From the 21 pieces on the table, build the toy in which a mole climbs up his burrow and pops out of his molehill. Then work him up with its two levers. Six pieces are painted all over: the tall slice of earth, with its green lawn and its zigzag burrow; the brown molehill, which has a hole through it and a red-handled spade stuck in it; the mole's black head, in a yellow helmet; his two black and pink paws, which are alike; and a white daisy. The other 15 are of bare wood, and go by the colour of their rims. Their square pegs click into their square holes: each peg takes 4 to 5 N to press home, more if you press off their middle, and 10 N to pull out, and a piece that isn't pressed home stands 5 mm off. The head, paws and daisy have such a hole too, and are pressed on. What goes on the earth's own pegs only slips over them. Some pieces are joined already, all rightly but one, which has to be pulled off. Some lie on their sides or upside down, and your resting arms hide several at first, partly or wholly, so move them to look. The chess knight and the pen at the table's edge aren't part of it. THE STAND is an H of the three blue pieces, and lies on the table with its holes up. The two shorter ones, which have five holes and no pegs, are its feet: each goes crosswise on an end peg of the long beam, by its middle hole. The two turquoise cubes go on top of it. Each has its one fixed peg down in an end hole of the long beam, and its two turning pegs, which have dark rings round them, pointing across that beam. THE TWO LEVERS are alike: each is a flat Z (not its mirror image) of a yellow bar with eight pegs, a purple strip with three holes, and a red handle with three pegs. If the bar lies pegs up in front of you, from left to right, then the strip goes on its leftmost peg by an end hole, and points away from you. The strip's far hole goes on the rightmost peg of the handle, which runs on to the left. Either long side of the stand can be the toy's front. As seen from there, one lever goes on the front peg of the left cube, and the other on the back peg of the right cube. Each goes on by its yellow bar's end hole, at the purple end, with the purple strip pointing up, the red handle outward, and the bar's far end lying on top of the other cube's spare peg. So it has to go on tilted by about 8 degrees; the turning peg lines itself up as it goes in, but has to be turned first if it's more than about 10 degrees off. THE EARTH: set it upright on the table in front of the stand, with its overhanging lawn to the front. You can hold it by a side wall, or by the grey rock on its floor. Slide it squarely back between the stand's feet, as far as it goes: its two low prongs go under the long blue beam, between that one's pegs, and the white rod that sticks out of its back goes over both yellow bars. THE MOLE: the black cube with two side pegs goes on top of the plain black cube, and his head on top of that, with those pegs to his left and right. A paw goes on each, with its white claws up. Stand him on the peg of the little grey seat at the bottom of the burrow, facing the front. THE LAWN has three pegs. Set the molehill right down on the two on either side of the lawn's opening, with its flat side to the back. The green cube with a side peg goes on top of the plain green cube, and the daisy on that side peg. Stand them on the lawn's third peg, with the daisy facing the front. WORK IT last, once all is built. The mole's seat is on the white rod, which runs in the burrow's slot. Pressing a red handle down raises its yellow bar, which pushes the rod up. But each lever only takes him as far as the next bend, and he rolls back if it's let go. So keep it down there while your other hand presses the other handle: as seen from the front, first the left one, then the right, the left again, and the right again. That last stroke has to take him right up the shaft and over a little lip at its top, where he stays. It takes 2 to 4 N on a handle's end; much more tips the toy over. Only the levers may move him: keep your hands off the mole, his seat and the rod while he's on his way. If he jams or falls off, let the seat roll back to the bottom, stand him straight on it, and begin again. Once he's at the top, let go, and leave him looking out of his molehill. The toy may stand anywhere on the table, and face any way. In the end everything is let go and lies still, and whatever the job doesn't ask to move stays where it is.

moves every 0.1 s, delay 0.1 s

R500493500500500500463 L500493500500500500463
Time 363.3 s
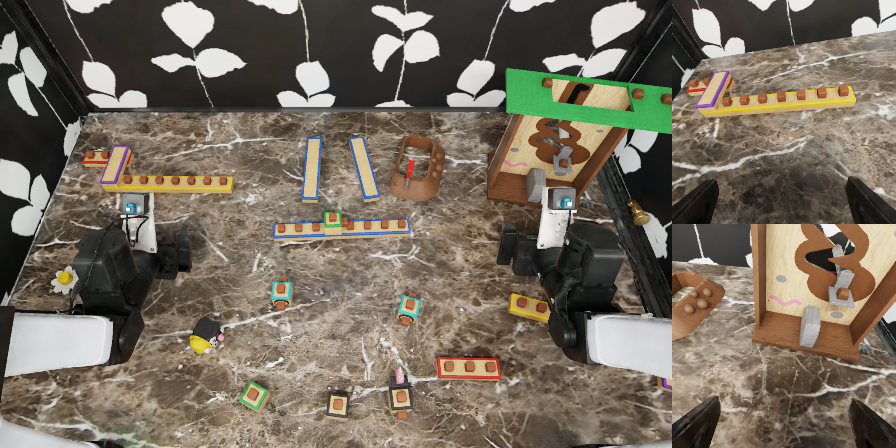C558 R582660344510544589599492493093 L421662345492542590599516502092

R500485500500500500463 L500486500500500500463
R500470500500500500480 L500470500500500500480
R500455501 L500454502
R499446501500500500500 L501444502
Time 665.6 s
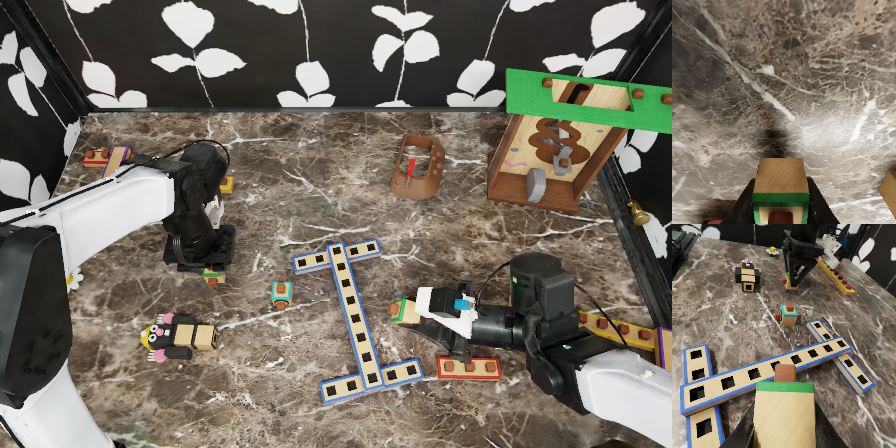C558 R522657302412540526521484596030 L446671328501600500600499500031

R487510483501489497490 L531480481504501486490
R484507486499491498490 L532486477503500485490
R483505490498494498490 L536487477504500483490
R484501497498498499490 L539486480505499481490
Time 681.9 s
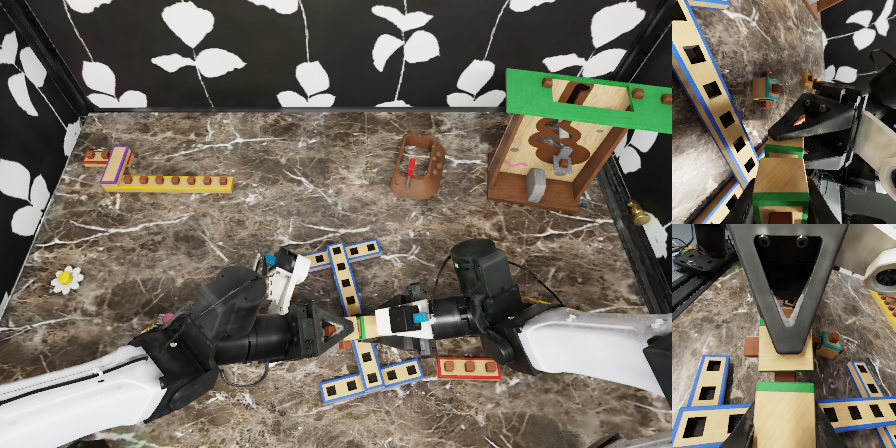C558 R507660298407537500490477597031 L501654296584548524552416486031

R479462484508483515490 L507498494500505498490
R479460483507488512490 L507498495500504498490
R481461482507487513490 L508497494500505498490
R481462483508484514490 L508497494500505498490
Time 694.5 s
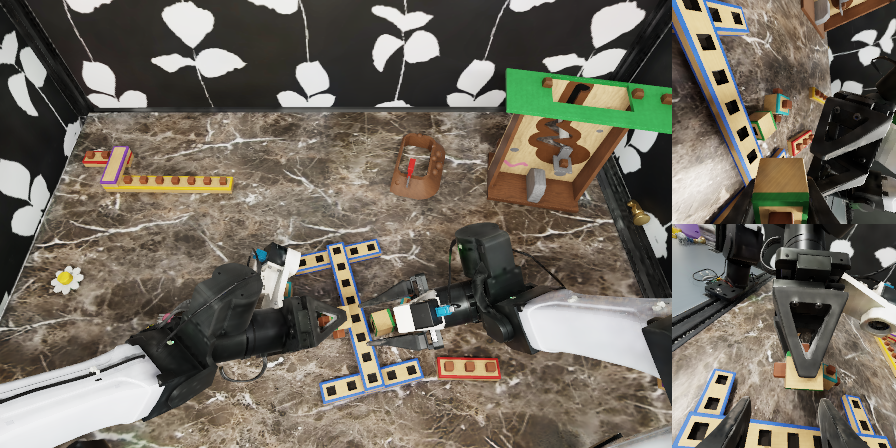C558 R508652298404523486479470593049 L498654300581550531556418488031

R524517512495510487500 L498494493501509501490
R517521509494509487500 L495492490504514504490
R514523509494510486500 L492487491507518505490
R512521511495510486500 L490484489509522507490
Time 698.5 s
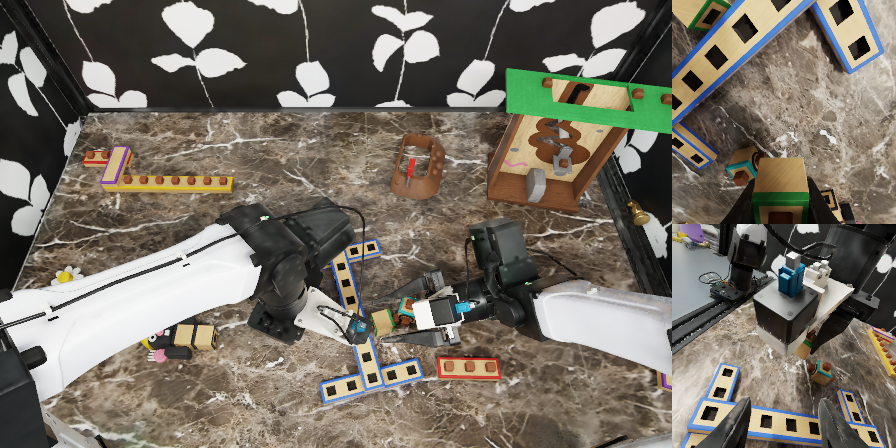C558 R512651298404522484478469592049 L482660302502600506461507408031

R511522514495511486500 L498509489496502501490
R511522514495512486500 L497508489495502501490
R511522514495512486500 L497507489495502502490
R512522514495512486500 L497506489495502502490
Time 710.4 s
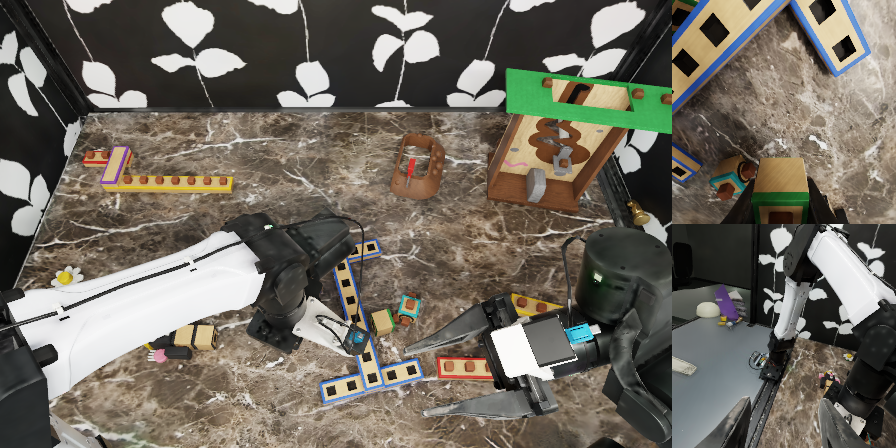C558 R515603267403509476475490596049 L481662299501600503459503409031

R499502503500502499500
R499503506500504498500
R498505511500507497500
R497506514500509496500
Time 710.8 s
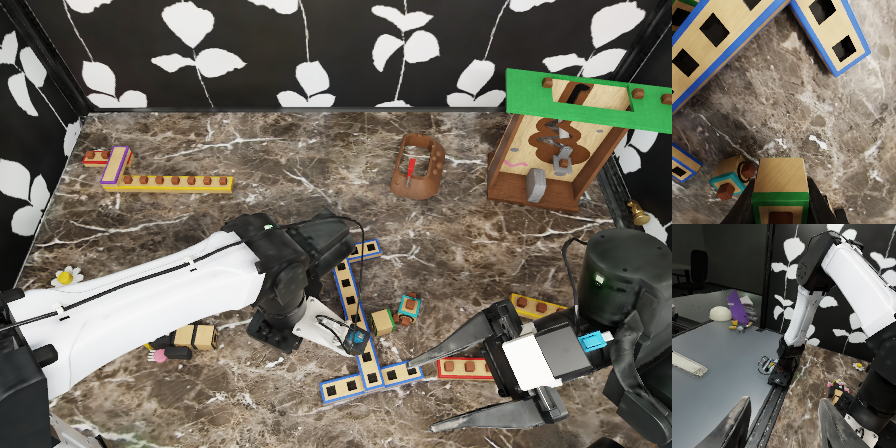C558 R516602264405506469469489594049 L481662299501600503459503409031

R497507516500510496500
R497507517501511496500
R497507517501511496500
R497508517501511496500
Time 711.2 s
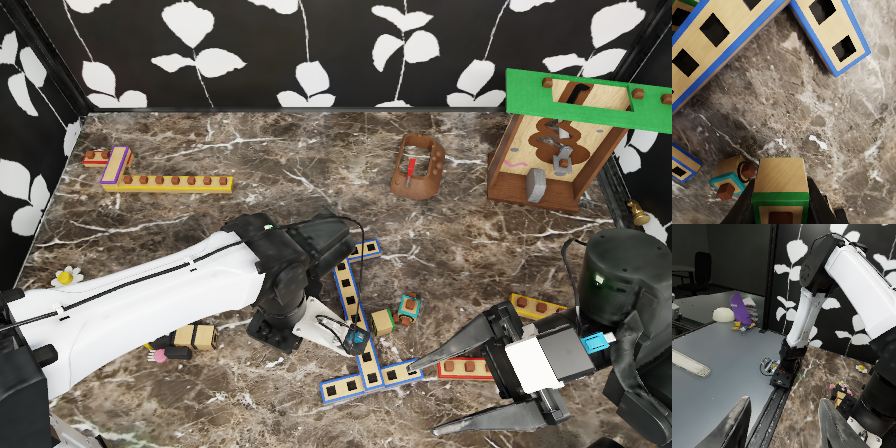C558 R516601263406505468467489594049 L481662299501600503459503409031

R497508518501511496500
R497508518501512496500
R496508518501512495500
R496509518500512495500
R496509519500512495500
R496509519500512495500
R496509519500512495500
R500500500500500500500
hold
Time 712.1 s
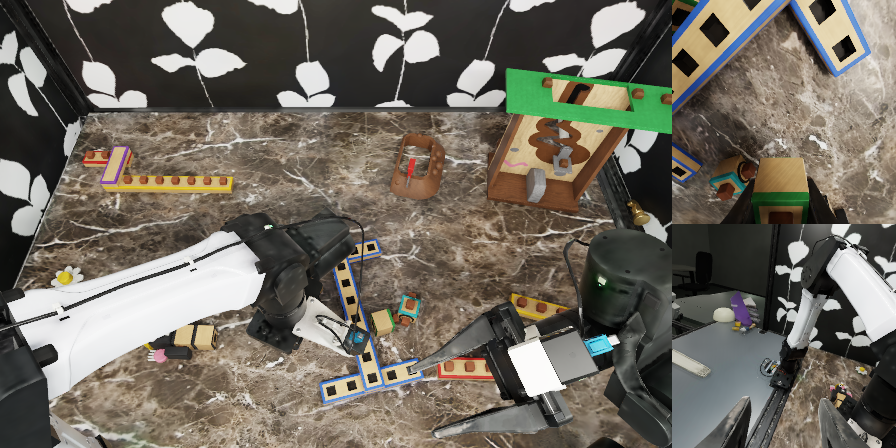C558 R516601263406505467467488594049 L481662299501600503459503409031

hold
R498503507501505498500
R497504510501507498500
R497504510501507498500
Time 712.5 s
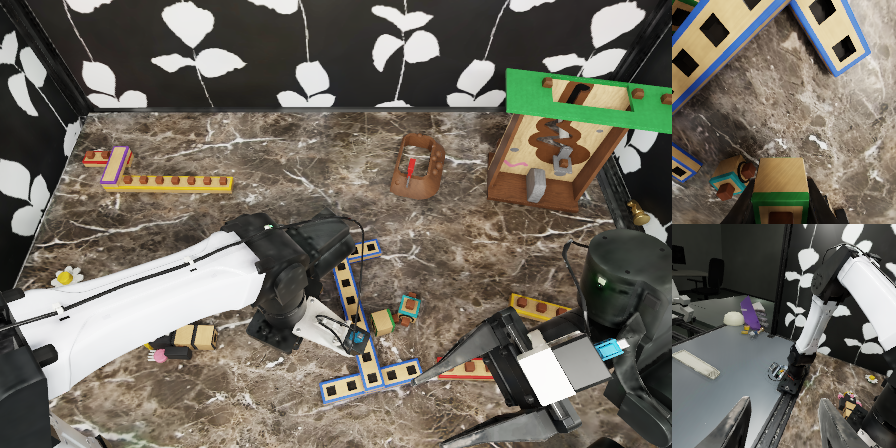C558 R517600260408503462462488592049 L481662299501600503459503409031

R497504511501507497500
R496505511500507497500
R496506511499507497500
R496505511499507497500
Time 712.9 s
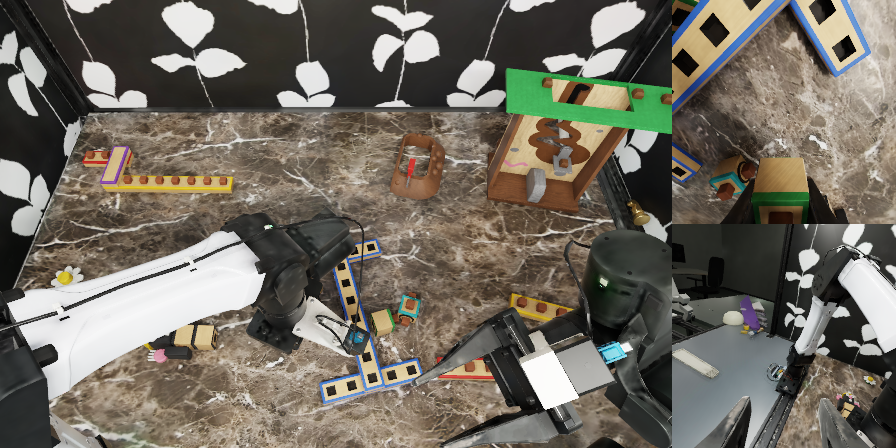C558 R517600260408503462462487591049 L481662299501600503459503409031

R496505511499507497500
R496506511499507497500
R496506511499507497500
R497505510499507497500
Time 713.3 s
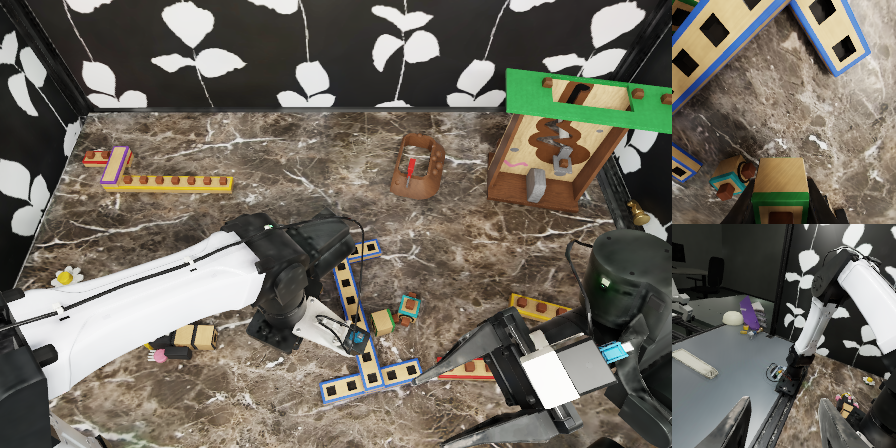C558 R517599260408503462462486591049 L481662299501600503459503409031

R497504509500506498500
R497503508500506498500
R497503508500506498500
R497504509500506498500
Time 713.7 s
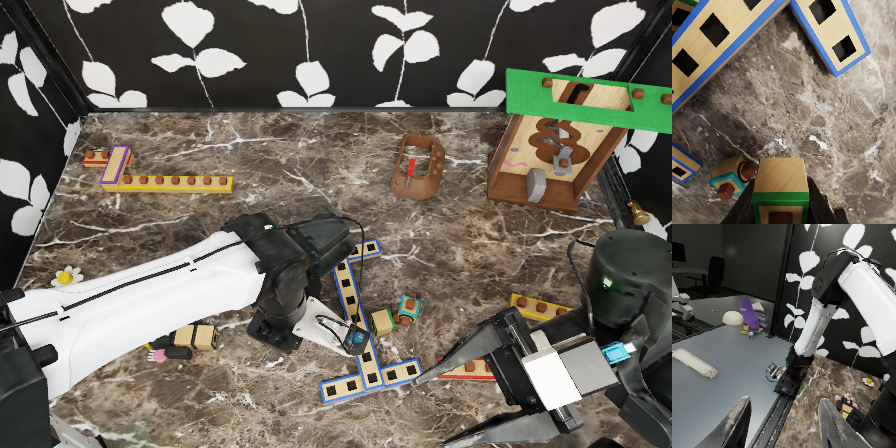C558 R517599260408502461461485591049 L481662299501600503459503409031

R497504510499506498500
R496505510499507497500
R496505510499507497500
R496506511499507497500
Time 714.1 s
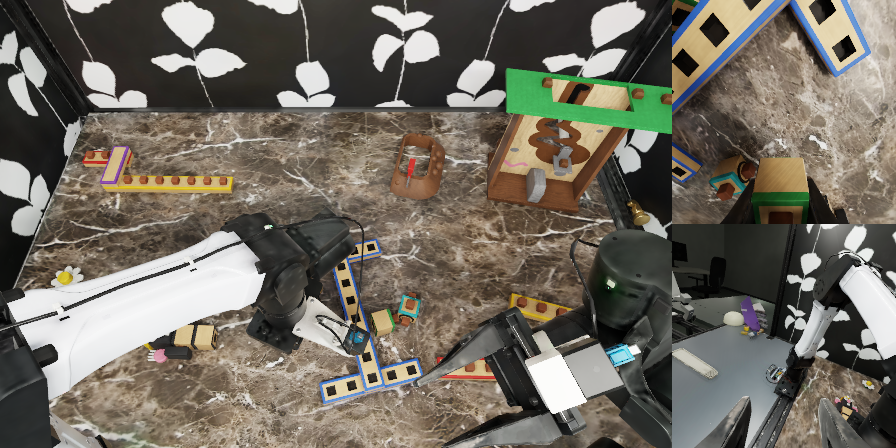C558 R517599259408502461461484591049 L481662299501600503459503409031

R496506511499507497500
R496506511499507497500
R496506511499507497500
R496506511499507497500
R496506511499507497500
R496506511499507497500
R497506510499507497500
R498505508498505498500
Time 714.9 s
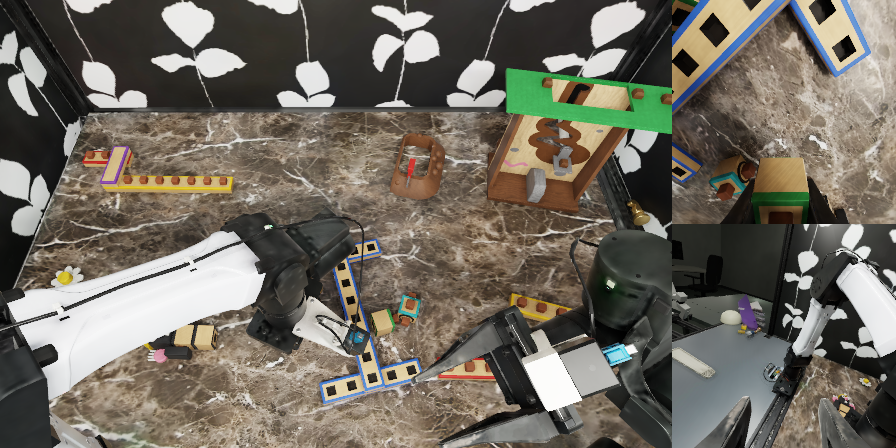C558 R517599260407503463463484592049 L481662299501600503459503409031

R499504505498503498500
R499503503
R499503502
R500503503
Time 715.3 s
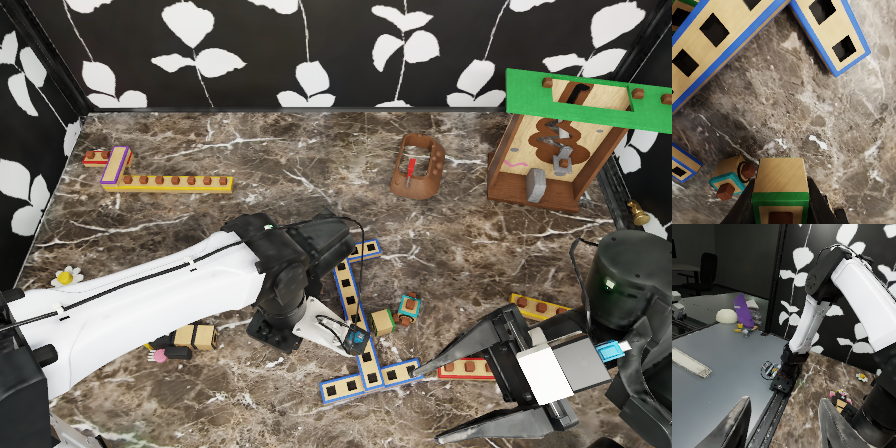C558 R516599261406504465465485592049 L481662299501600503459503409031

R500502502
R500502502
R500502502
R500502502
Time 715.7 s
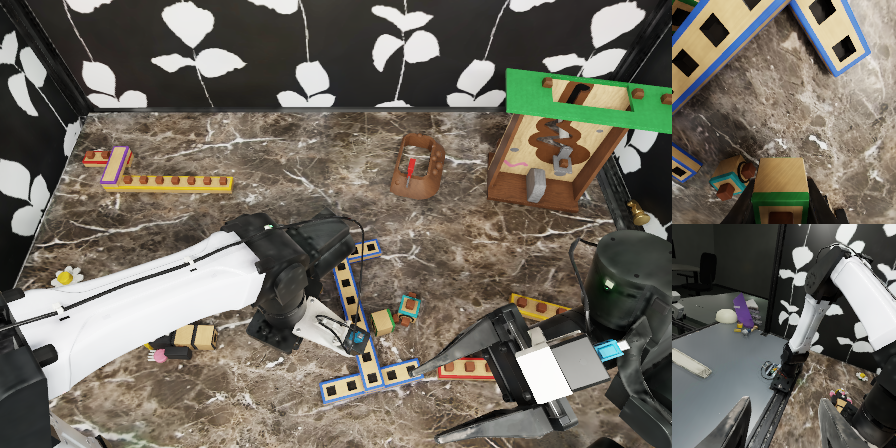C558 R516600261406504465465486593049 L481662299501600503459503409031

R500502502
R500502502
R500502502
R500502502
R500502502
R500502502
R500502502
R500503503497502498508
R500504504494503497508
R500506506489504494505
R500508509485506492500
R500510512480508490500
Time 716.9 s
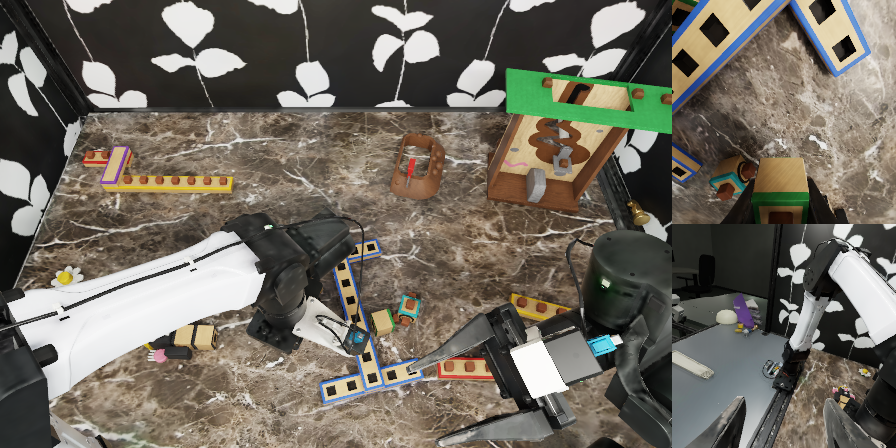C558 R516601262406505466466491594057 L481662299501600503459503409031

R500510514477509488500
R501510514475510488500
R501510514475510488500
R501509514475511488500
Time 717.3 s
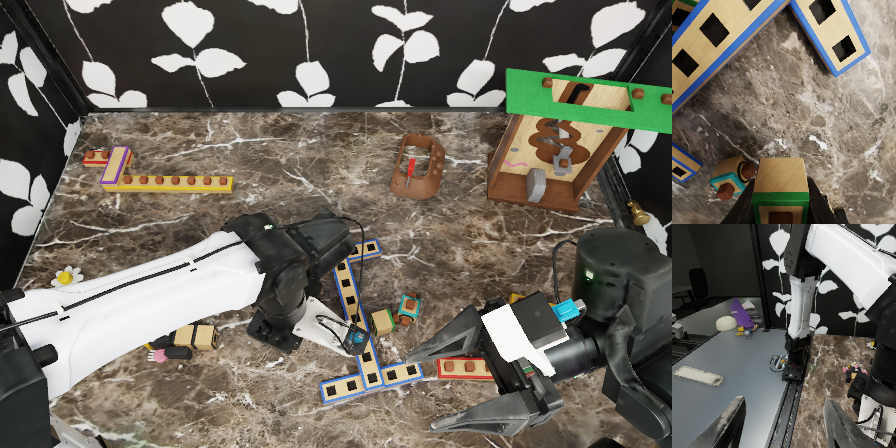C558 R516605266404509472474515595057 L481662299501600503459503409031

R501508514475510488500
R501508514475511488500
R502508514475511488500
R502509513476511488500
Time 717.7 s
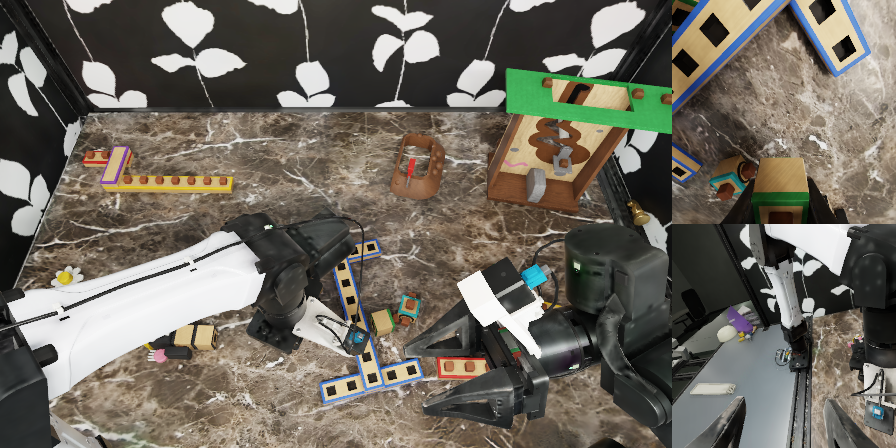C558 R516609269403514479486541590057 L481662299501600503459503409031

R502508514476512488500
R502509514476512489500
R502509514476512489500
R502509515477512489500
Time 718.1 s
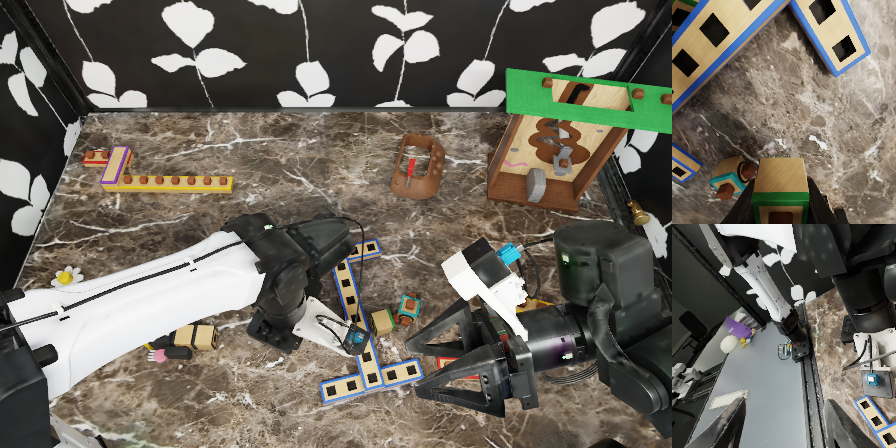C558 R516613273404522484501562578057 L481662299501600503459503409031

R501508515477513489500
R502508515477513489500
R502509514477513489500
R502509514478514489500
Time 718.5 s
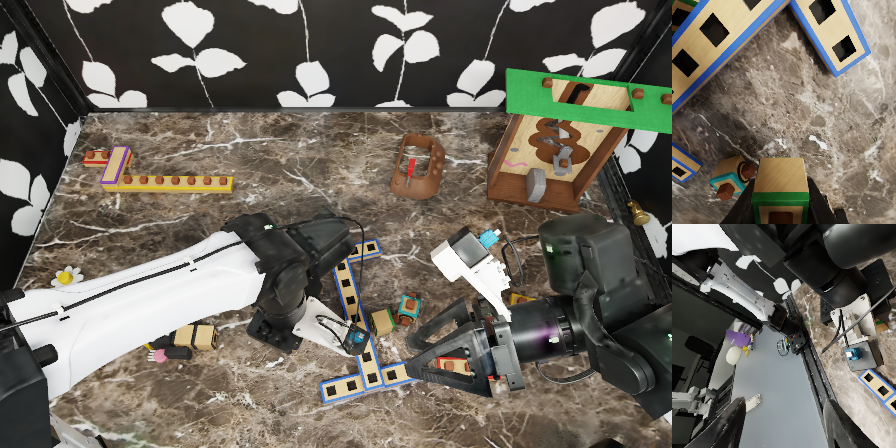C558 R516618277405530488518579559057 L481662299501600503459503409031

R502509514478514490500
R502509515479514490500
R502509515478514490500
R502509515479515489500
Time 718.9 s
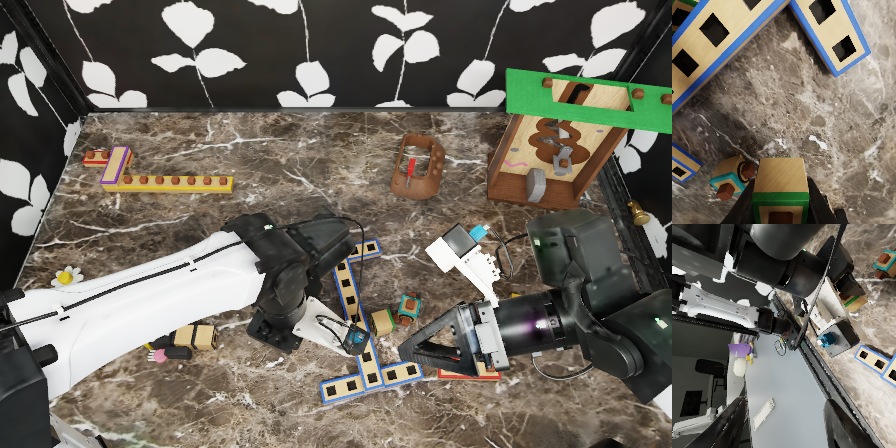C558 R517622281408539492534587536057 L481662299501600503459503409031

R502509515479515489500
R502509515479515489500
R502510515479516489500
R502511514480516489500
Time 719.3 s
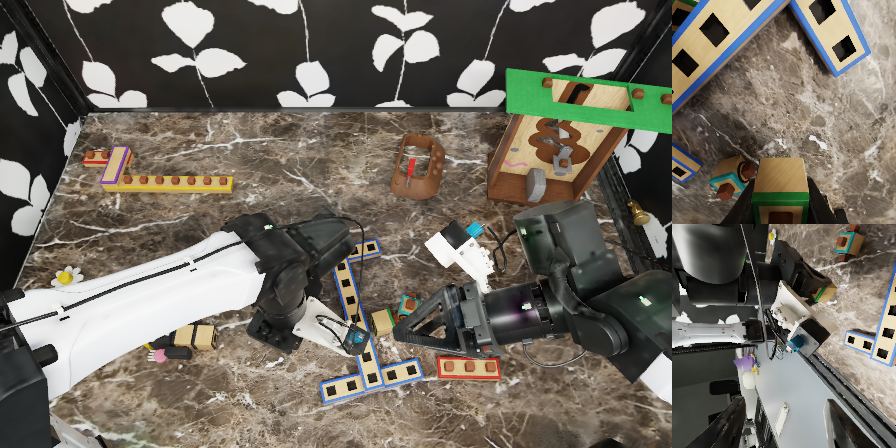C558 R517626285412548495547587511057 L481662299501600503459503409031

R502511514480516489500
R502511514480516489500
R502511515481516489500
R502512514481517489500
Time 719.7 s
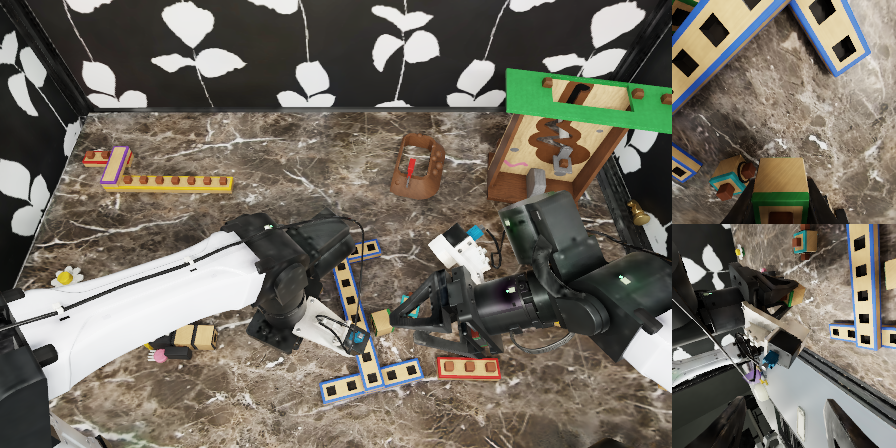C558 R518631289418557497557581484057 L481662299501600503459503409031

R501512514481517489500
R501512514482518488500
R501512515482518488500
R502513515482518488500
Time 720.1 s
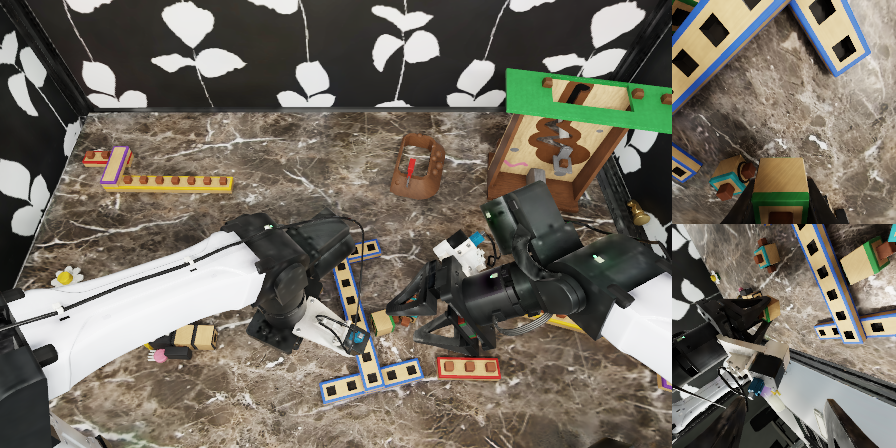C558 R518637293425566497562568460057 L481662299501600503459503409031

R503514515482519487500
R503515514483519487500
R503515513483519487500
R503515514484519486500
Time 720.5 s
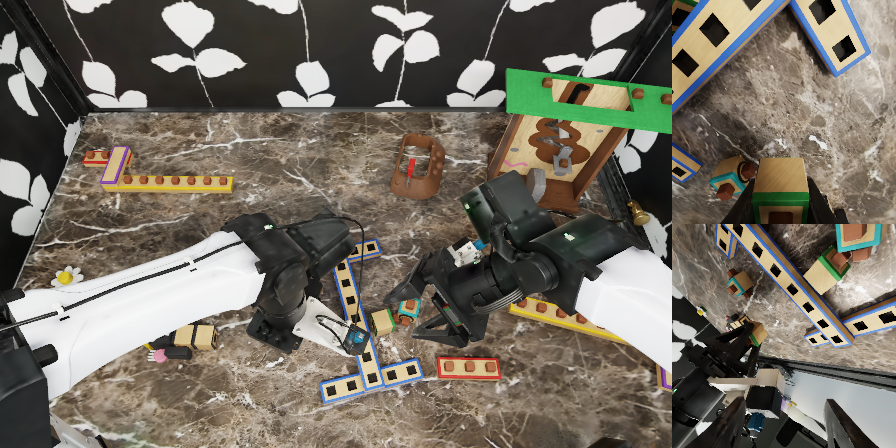C558 R519642297433574496560551438057 L481662299501600503459503409031

R503515514484520486500
R503516514484520486500
R504517513484520485500
R504518513484521485500
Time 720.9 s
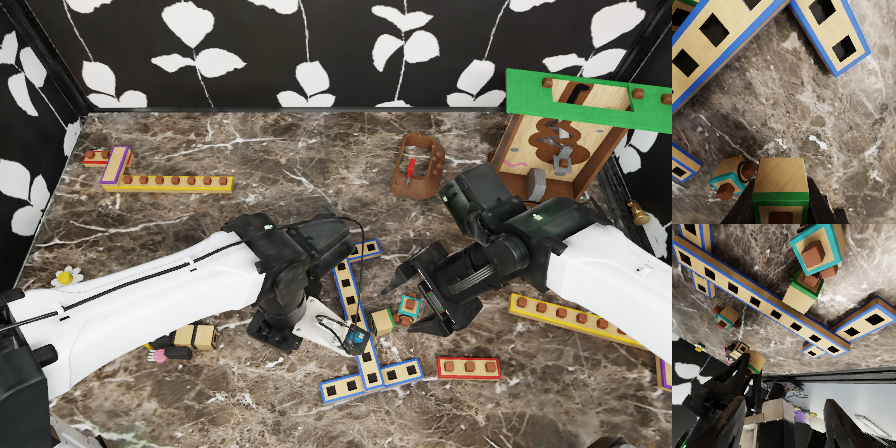C558 R519647301443582495553532422057 L481662299501600503459503409031

R504518512485521484500
R505518511486520484500
R505517511487520484500
R505512507491515488500
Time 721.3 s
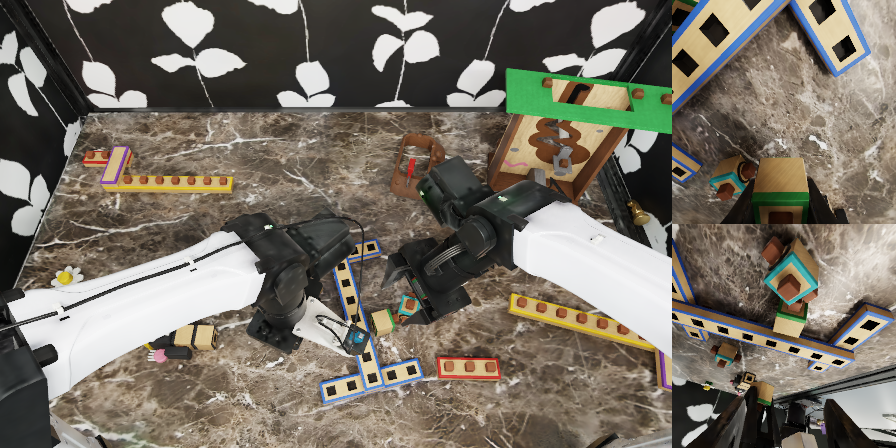C558 R519653306454588492540513409057 L481662299501600503459503409031

R505511503493511491500
R504511500495507494500
R502512500496505495500
R501512500497504495500
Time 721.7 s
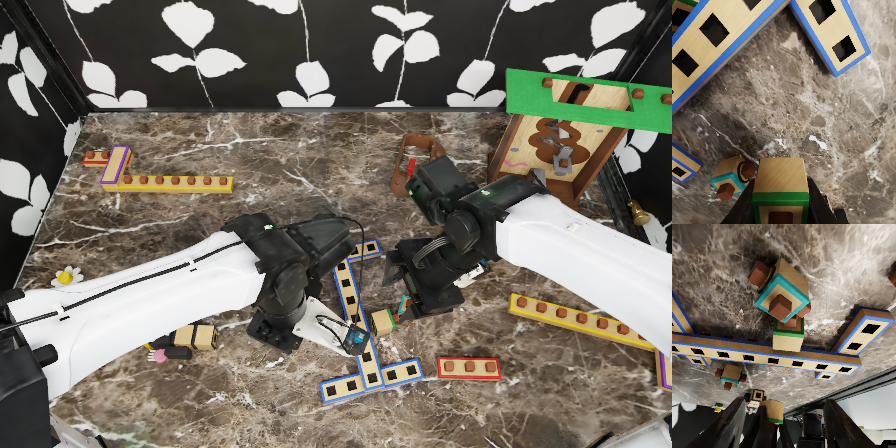C558 R519657307459591491531504405057 L481662299501600503459503409031

R501511501498503496500
R501511500498502497500
R501512500498502498500
R501512499
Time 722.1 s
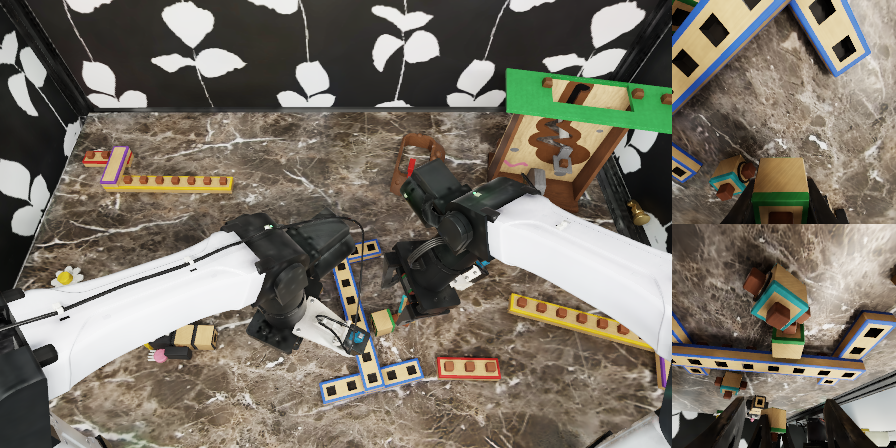C558 R519659308460591490529503404057 L481662299501600503459503409031

R501511498
R502509497499501497500
R502507497
R503507496498500497500
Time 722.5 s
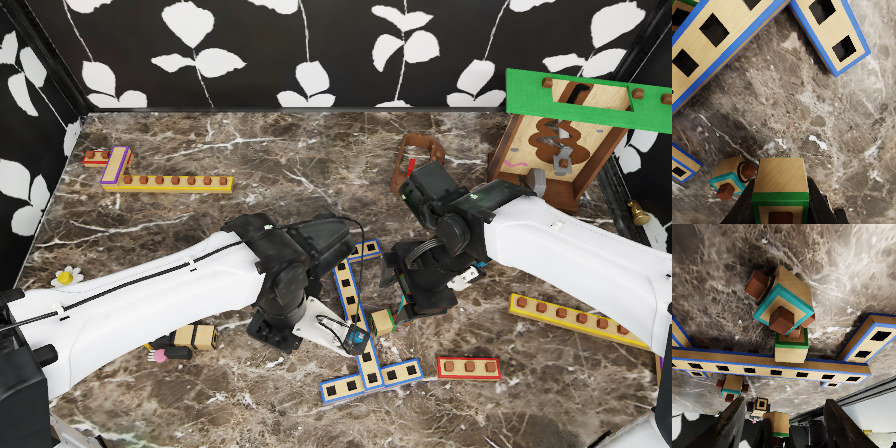C558 R518660308460591491529503404057 L481662299501600503459503409031

R503506496498500498500
R504506497
R504506497498500498500
R504506497498500498500
R504506497498500497500
R504507497498501497500
R504506497498500497500
R504506497
R504506497
R502513496498500498500
R501519496498501497500
R499528495498501497500
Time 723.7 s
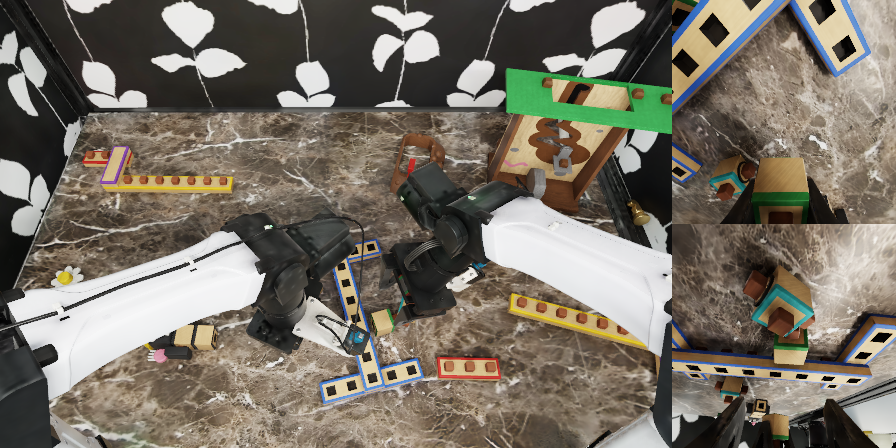C558 R518661308461591490529502404057 L481662299501600503459503409031

R497529496
R497524499
R497520501
R497516502
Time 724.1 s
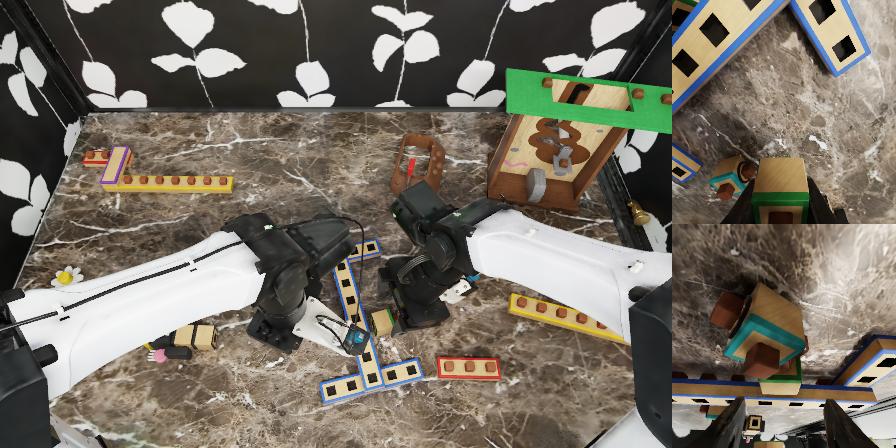C558 R518669306462592488529500404057 L481662299501600503459503409031

R498516500
R499514499
R499513499
R499512499
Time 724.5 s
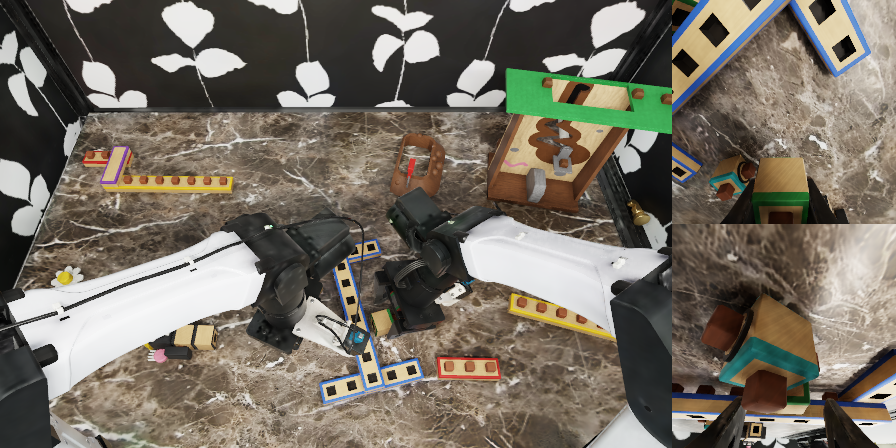C558 R517673307462592489528501404057 L481662299501600503459503409031

R499513498
R500511497
R501510497
R501509498
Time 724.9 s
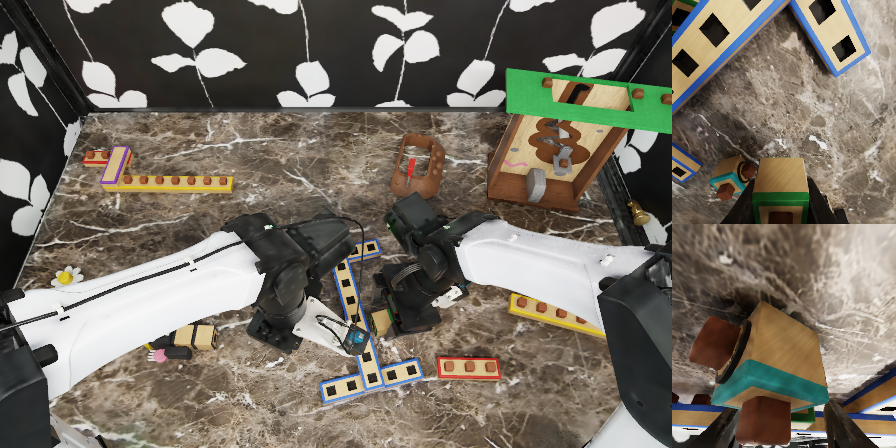C558 R516675307462592490528501404057 L481662299501600503459503409031

R501508498
R502507497
R502505497
R502505496
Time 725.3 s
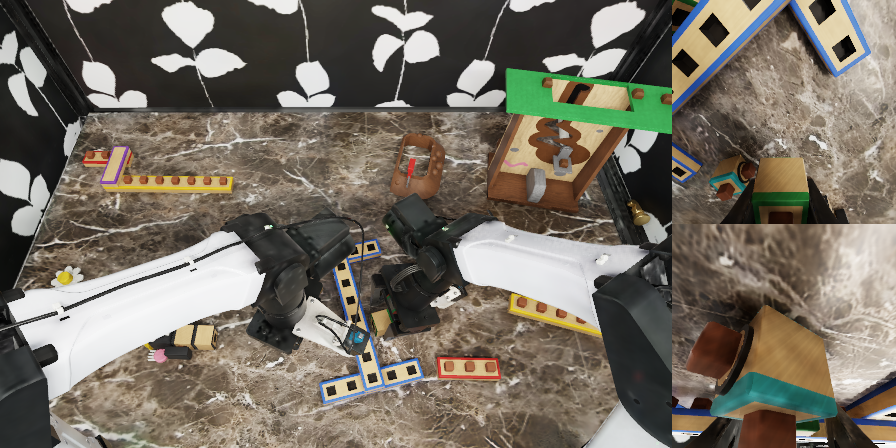C558 R516676307461592490528502404057 L481662299501600503459503409031

R502505496
R502505497
R503505497
R503505497
R503505497
R503505497
R503505497
R502504497
R502503497
R501501498
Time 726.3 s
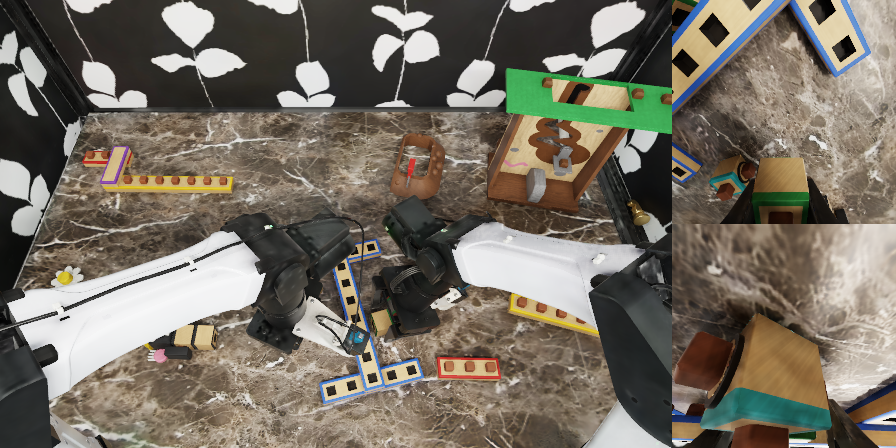C558 R516677306462592489528501404057 L481662299501600503459503409031

hold
hold
hold
R500499500500500500460
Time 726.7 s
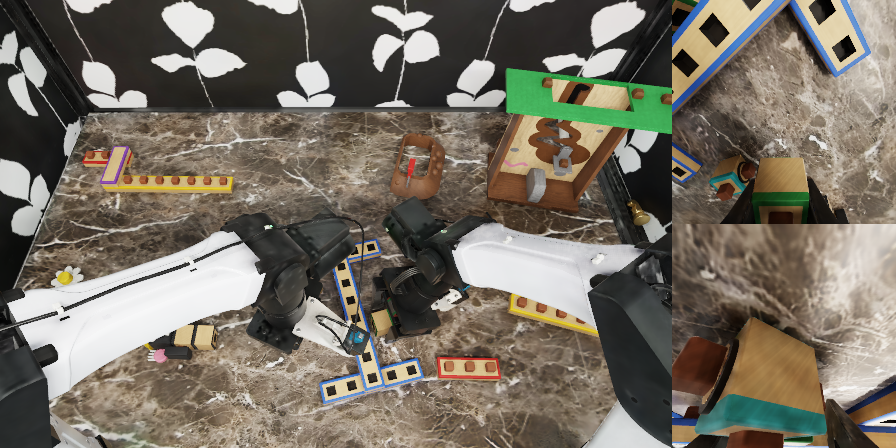C558 R516677306463592489528500404057 L481662299501600503459503409031

R500500500500500500460
R500500500500500500461
R499499500500500500471
R500500500500500500471
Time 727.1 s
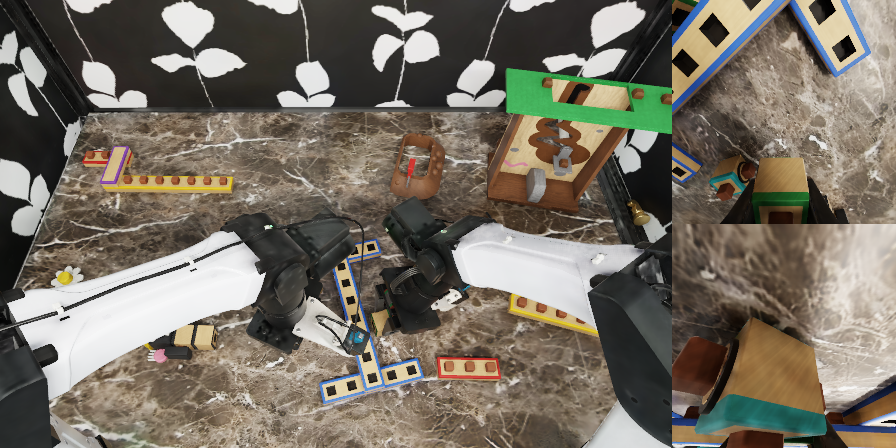C558 R516677306463592489528500404030 L481662299501600503459503409031

R500500499500500500471
R500499500
R500499500
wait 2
R500491500
R500482499
R501466500501497500490
R503451501503493499490
R505446505508486499490
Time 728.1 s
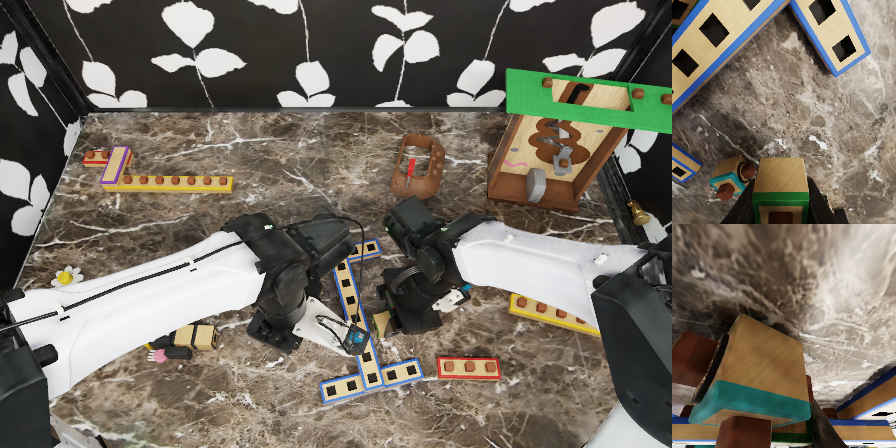C558 R517675305464593488528498404031 L481662299501600503459503409031

R510452505510480497490
R515464501510476495490
R518471501509474494490
R519473503509472494490
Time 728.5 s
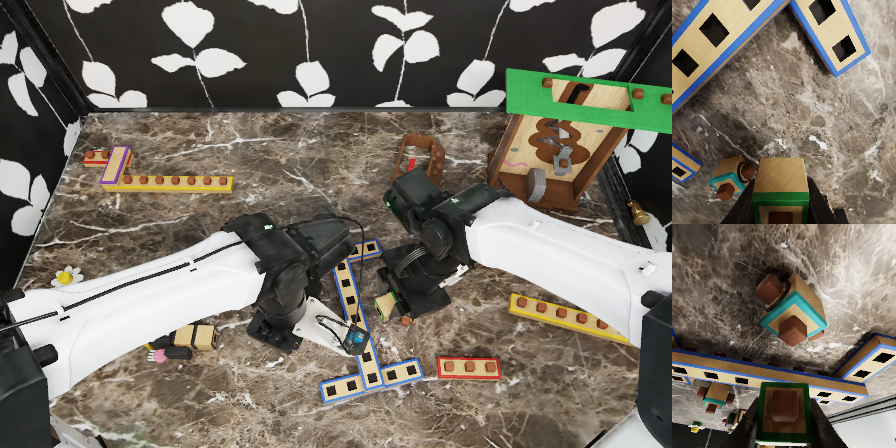C558 R518663308468594490544506410030 L481662299501600503459503409031

R518472506510471494490
R518475508510471494490
R518479507509471494490
R519483507508471494490
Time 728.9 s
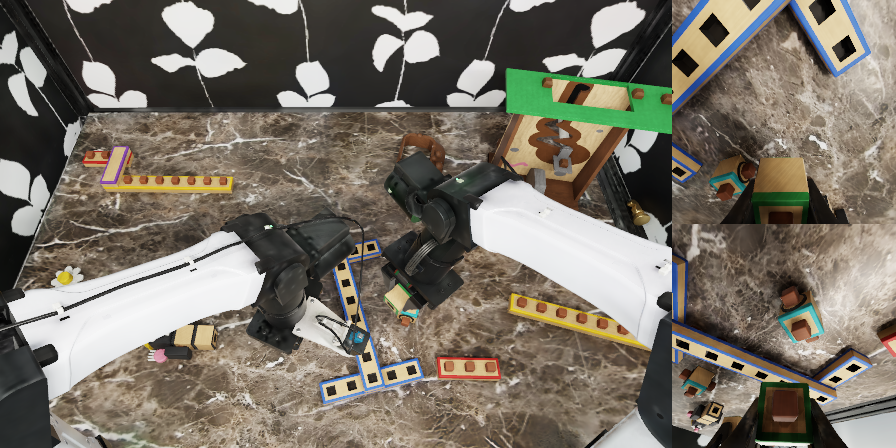C558 R521657309476597491567510426031 L481662299501600503459503409031

R518486508508470494490
R518489510507470493490
R517492511506470493490
R517495512505470493490
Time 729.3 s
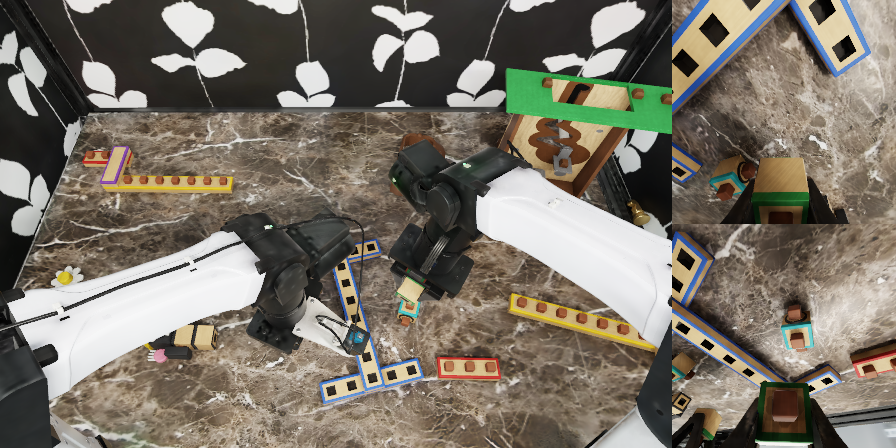C558 R525654311483598493584511447031 L481662299501600503459503409031

R518497512504470493490
R517497513504470493490
R516497513503470493490
R516498514503470493490
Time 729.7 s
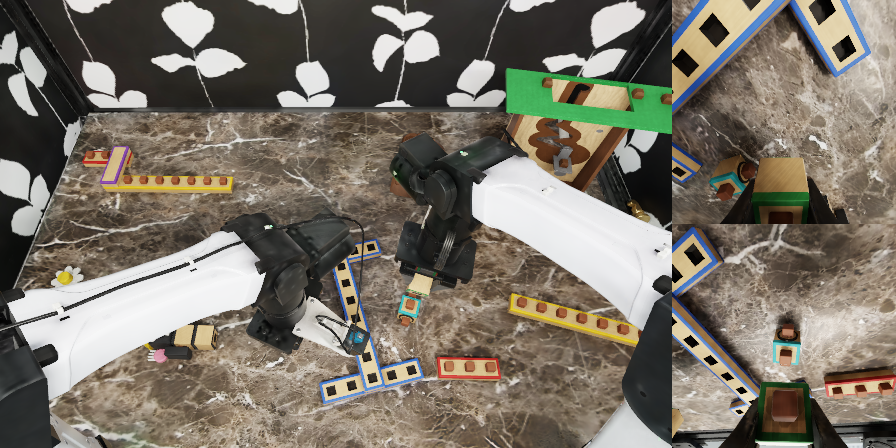C558 R529655315491599493596506473031 L481662299501600503459503409031

R516500514502469493490
R517501514501469493490
R517501514501469493490
R516501514500470493490
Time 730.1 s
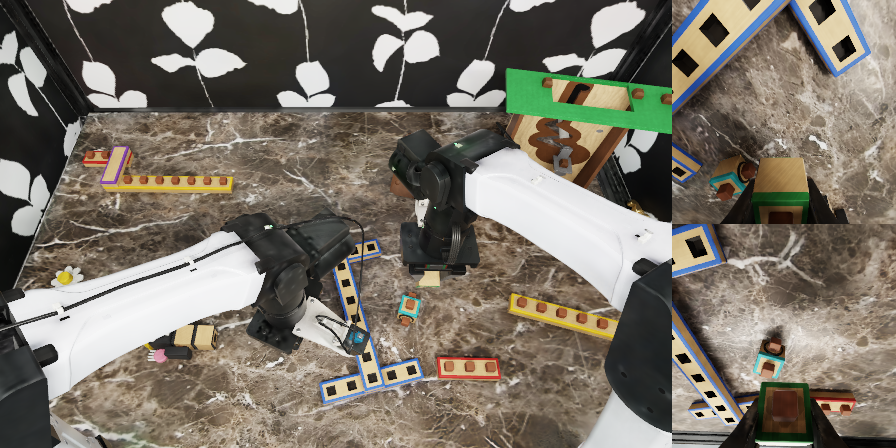C558 R533657318500600493600500501031 L481662299501600503459503409031

R516502514499470493490
R516502515499470494490
R516503515498470494490
R516503514497470494490
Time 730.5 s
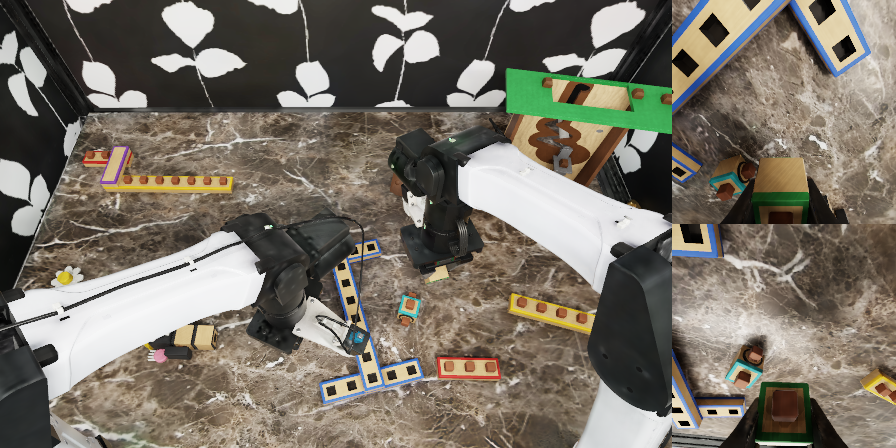C558 R537659321508599493596495528031 L481662299501600503459503409031

R515502515497470493490
R515503514496470493490
R516502514495470493490
R516502514494470494490
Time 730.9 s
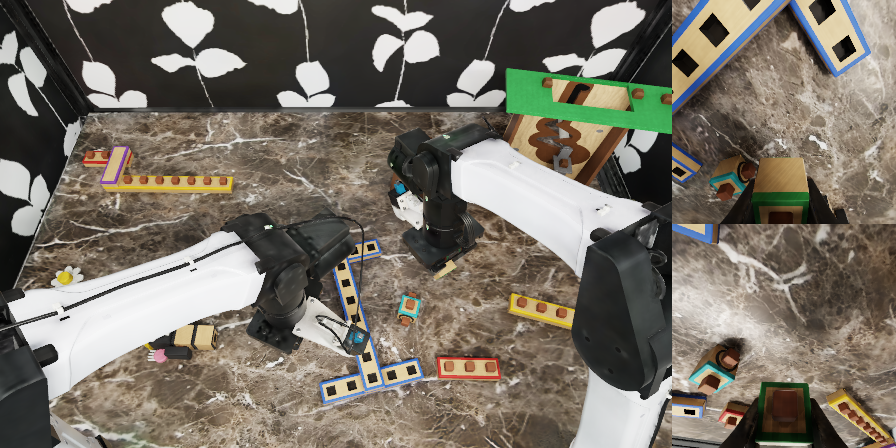C558 R540662325516599493584490554031 L481662299501600503459503409031

R517502514494470494490
R517501513493470493490
R516501512492470493490
R516500512491471493490
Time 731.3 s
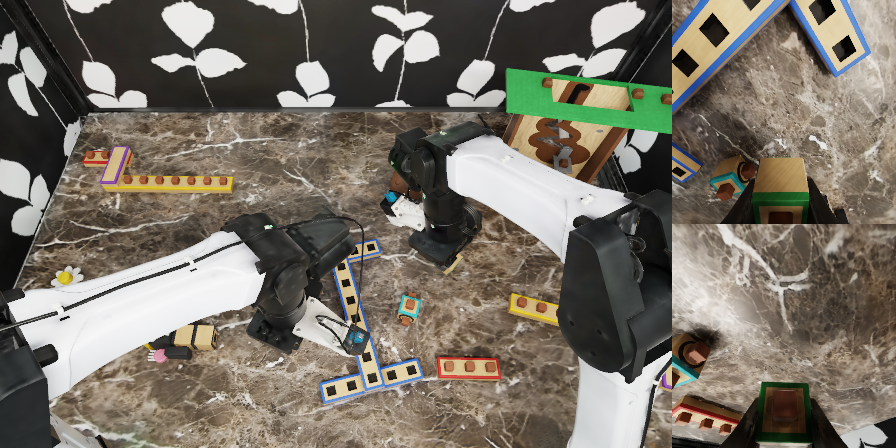C558 R544664329523597494565489575031 L481662299501600503459503409031

R516499511490471493490
R517498510490472493490
R517497509489472494490
R516499508489475494490
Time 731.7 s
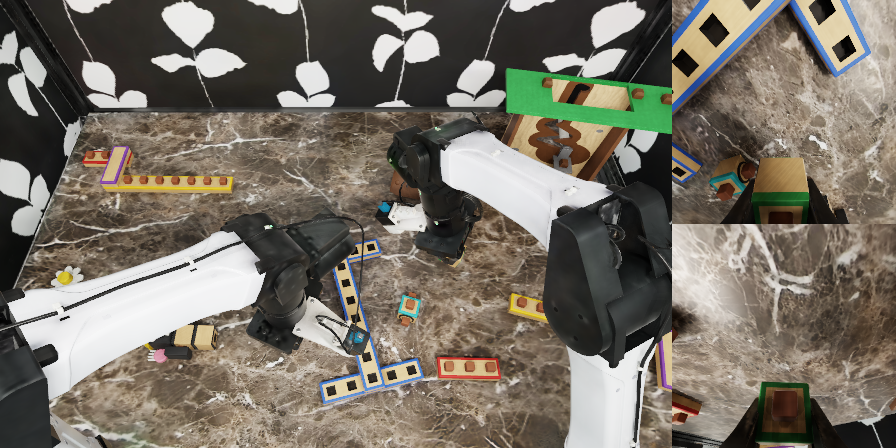C558 R547666333530595494542492590031 L481662299501600503459503409031

R515500507490477494490
R512504504492484496490
R509506501494490497490
R507507500496494498490
